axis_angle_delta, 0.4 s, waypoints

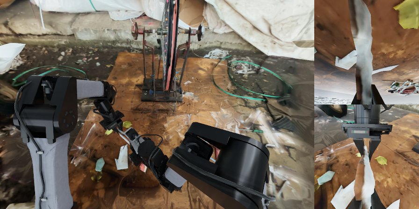R 281 116 151, 64 65 -42, 71 -70 0, 10. L 353 192 105, -29 -27 -92, 71 -70 -2, 13. Camera 52 5 711, 61 0 -79, 1 -100 0

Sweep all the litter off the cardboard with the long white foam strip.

right position: -0.1 0.0 -0.1; rotation: -0.88 -0.42 0.22 0.3; gripper: 0.5
left position: 0.1 0.0 0.0; gripper: 0.0
